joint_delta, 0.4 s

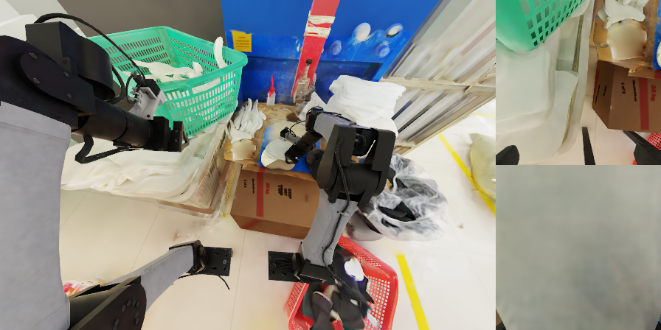R joints -7 126 97 -55 -11 -55, 441 -191 19, 10 19 -98, 74 -67 -5, 91. L joints 13 76 100 -84 7 12, 274 218 311, 49 0 -87, 0 -100 0, 92. Camera 47 -17 583, 51 7 -86, 6 -100 -4

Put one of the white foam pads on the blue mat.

R499502503494499500495
